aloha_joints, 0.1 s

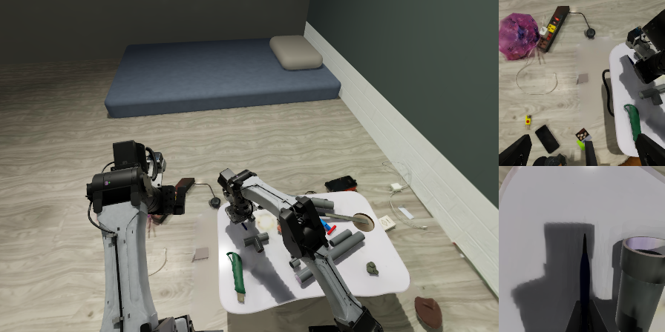R joints 37 143 125 -69 1 7, 394 70 22, 5 2 -100, 50 -86 1, 7. L joints 13 76 98 -84 7 12, 274 272 313, 48 -1 -88, -1 -100 1, 95. Camera -103 72 847, 69 -4 -72, -4 -100 2
[0.225, 1.326, 1.706, -1.461, 0.124, 0.201, 1.00, 0.651, 2.502, 2.187, -1.213, 0.015, 0.125, 0.08]

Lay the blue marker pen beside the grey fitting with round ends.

[0.225, 1.326, 1.706, -1.461, 0.124, 0.201, 1.00, 0.651, 2.495, 2.357, -1.363, 0.010, 0.125, 0.00]
